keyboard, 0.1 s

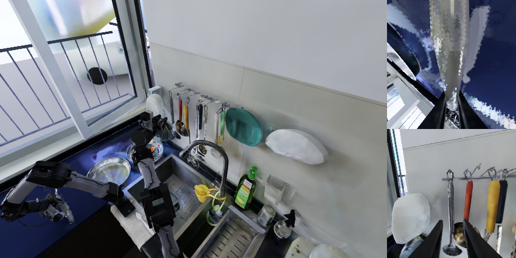R -159 505 703, 52 -29 80, 84 2 -54, 39. L -758 946 500, 18 81 56, -60 54 -59, 20. Camera 984, 0 63 77, 100 1 0

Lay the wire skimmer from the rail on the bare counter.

R> x1 L> x20
